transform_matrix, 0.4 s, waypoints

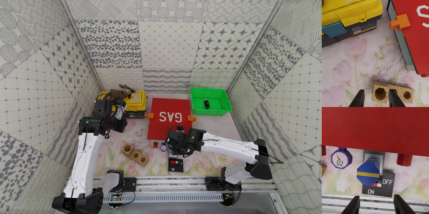R 145 -37 163, 25 8 -96, 4 -100 -8, 46. L 248 270 282, 54 -20 -82, -34 -94 0, 33. Camera -132 80 886, 63 -2 -77, -1 -100 2
right matrix: 0.968 0.038 0.250 0.145 0.018 -0.996 0.084 -0.037 0.252 -0.077 -0.965 0.163; gripper: 0.046
left matrix: 0.770 -0.341 0.540 0.248 -0.277 -0.940 -0.200 0.270 0.576 0.004 -0.818 0.282; gripper: 0.033

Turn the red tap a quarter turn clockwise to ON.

right matrix: 0.828 0.541 0.143 0.117 0.478 -0.817 0.324 -0.045 0.292 -0.200 -0.935 0.134
left gripper: 0.034
